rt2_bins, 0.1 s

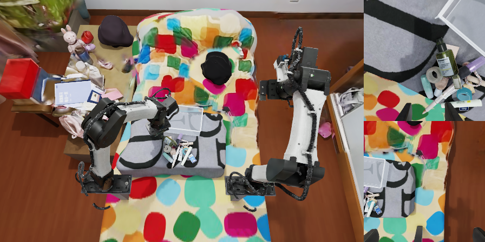R 276 -350 481, 47 2 -88, 2 -100 -1, 94. L 255 102 172, 5 8 -100, 50 -86 -4, 33. Camera -188 -24 1132, 47 1 -88, 1 -100 -1

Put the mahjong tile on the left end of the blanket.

0 128 128 128 128 128 128 0 126 116 121 125 133 136 169
